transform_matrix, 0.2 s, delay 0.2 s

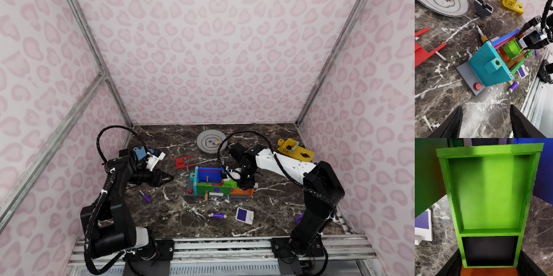R 263 -115 81, 5 -1 -100, 100 -7 5, 56. L 253 233 167, 25 -78 -57, -58 -59 55, 57. Camera -140 64 874, 66 -1 -75, -2 -100 0
right matrix: 0.066 0.997 0.047 0.263 0.998 -0.066 -0.014 -0.115 -0.010 0.048 -0.999 0.081; gripper: 0.056
left matrix: 0.774 -0.582 0.249 0.253 -0.196 -0.595 -0.780 0.233 0.602 0.555 -0.574 0.167; gripper: 0.057

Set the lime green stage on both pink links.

right matrix: 0.066 0.994 0.090 0.261 0.998 -0.066 -0.003 -0.114 0.003 0.090 -0.996 0.082; gripper: 0.015
left matrix: 0.774 -0.582 0.249 0.253 -0.196 -0.594 -0.780 0.233 0.602 0.555 -0.574 0.167; gripper: 0.059
